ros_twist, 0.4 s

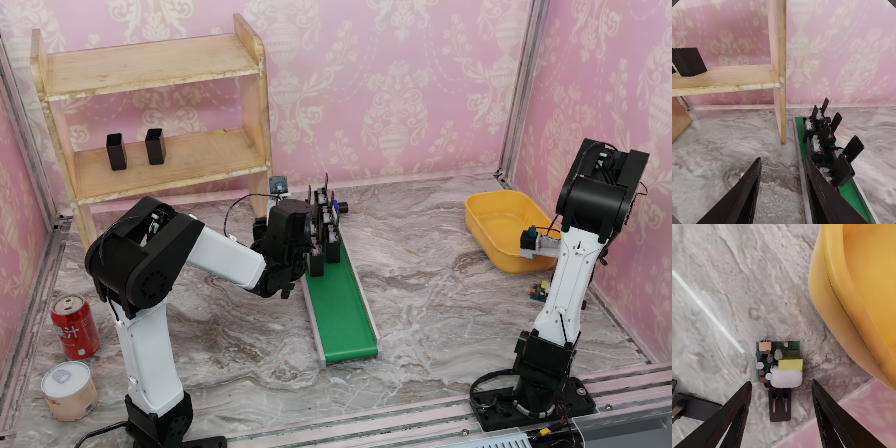R 243 -476 30, 20 19 -96, 80 -59 5, 64. L 366 73 184, 98 -1 -19, -1 -100 -1, 45. Camera -587 152 852, 80 -16 -58, -20 -98 0

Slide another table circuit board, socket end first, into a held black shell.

right_twist: {linear: {x: 0.000, y: 0.001, z: -0.001}, angular: {x: 0.00, y: -0.01, z: 0.01}}
right_gripper: {position: 0.064}
left_twist: {linear: {x: 0.043, y: 0.134, z: 0.041}, angular: {x: -0.01, y: 0.01, z: 0.00}}
left_gripper: {position: 0.046}
